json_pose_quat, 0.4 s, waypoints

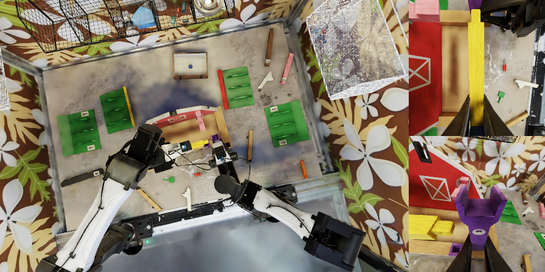R 280 -126 128, 95 7 -30, 11 -99 11, 18. L 271 35 154, 4 -43 -90, -100 -9 0, 20. Camera 248 -70 867, 8 -2 -100, -21 -98 0
{"right": {"position": [0.280, -0.126, 0.128], "rotation": [0.010, 0.802, 0.076, 0.592], "gripper": 0.018}, "left": {"position": [0.271, 0.035, 0.154], "rotation": [0.148, 0.720, -0.659, 0.162], "gripper": 0.020}}

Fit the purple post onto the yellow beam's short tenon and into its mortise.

{"right": {"position": [0.280, -0.122, 0.130], "rotation": [-0.008, 0.789, 0.056, 0.611], "gripper": 0.000}, "left": {"gripper": 0.000}}
